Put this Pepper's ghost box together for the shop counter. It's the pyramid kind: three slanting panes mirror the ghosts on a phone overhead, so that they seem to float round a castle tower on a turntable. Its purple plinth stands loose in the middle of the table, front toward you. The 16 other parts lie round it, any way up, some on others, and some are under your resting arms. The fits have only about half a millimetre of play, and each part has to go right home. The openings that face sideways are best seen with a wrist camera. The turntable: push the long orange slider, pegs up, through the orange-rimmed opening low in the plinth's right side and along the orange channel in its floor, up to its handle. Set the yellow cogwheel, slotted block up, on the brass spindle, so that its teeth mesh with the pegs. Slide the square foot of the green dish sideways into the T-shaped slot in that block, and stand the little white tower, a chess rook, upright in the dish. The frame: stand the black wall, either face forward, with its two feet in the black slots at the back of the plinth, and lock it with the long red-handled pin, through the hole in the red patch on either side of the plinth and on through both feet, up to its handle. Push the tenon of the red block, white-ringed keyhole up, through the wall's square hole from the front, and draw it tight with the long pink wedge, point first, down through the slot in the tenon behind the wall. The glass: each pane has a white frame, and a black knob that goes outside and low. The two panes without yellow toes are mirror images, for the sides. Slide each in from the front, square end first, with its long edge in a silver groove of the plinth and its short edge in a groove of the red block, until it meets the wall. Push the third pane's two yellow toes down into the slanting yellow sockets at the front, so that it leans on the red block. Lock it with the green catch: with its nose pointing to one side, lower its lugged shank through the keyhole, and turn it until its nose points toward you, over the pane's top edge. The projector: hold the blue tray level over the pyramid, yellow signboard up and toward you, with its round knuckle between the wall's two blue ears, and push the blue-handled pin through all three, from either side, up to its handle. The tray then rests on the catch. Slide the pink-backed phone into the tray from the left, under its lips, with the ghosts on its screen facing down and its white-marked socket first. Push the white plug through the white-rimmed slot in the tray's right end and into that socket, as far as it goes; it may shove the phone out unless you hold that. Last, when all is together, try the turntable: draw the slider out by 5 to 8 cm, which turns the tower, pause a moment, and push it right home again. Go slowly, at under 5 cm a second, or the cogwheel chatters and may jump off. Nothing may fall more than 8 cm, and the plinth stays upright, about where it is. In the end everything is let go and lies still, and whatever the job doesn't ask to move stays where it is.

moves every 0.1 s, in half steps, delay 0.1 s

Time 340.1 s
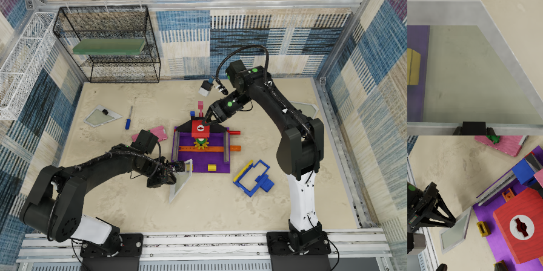C559 R498677371427566480540564565035 L470714332556583496500496400016

L518476524511504487490
L518476522509504487490
L518476522509504487490
L518476522509504487490
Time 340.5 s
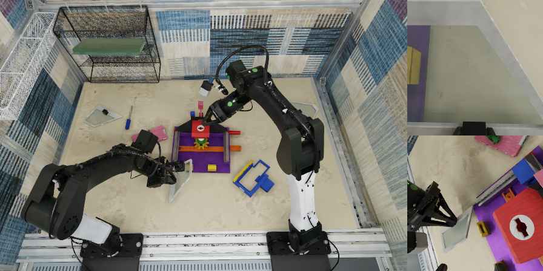C559 R498677371427566480540564565035 L470714332556583496499496400016

L515478519509504489490
L511486511507502492490
L506494504
hold
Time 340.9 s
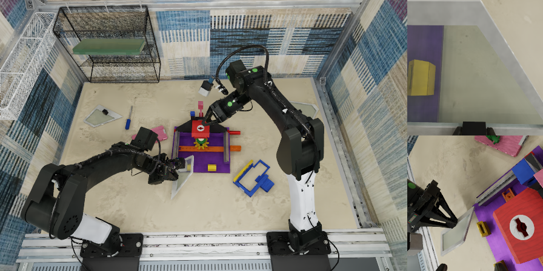C559 R498677371427566480540564565035 L472711335560580498498500400016

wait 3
L498500502
L498498506502500504490
L499498508
L499498510
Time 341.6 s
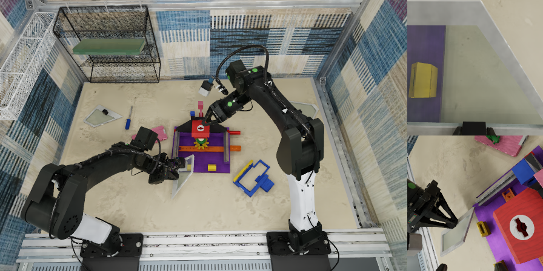C559 R498677371427566480540564565035 L473711335561580499498500400016

L496502506
L494506502
L494508500
L494508500
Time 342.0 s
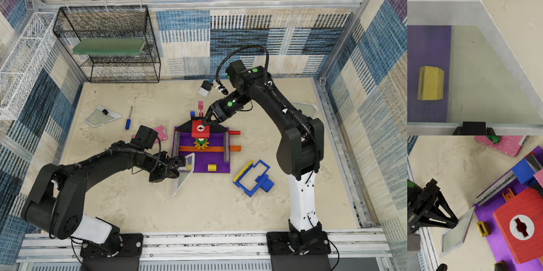C559 R498677371427566480540564565035 L473710337561579500497502400016

L494508500
L494506500
L496504500
L496502500
hold
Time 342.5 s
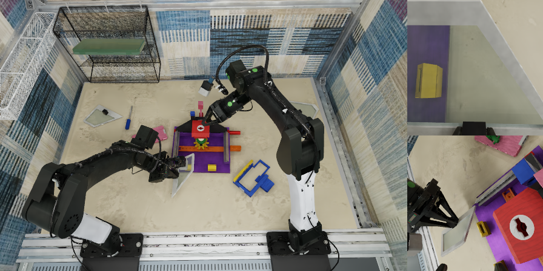C559 R498677371427566480540564565035 L473711336560580499498501400016

hold
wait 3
L502500502
L502500504
L501500508
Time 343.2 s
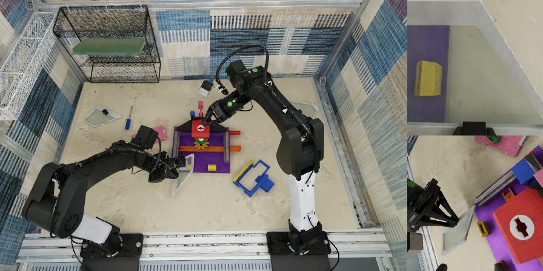C559 R498677371427566480540564565035 L472711336559581499498501400016

L501500510
L499500510
L499500510
L497500508
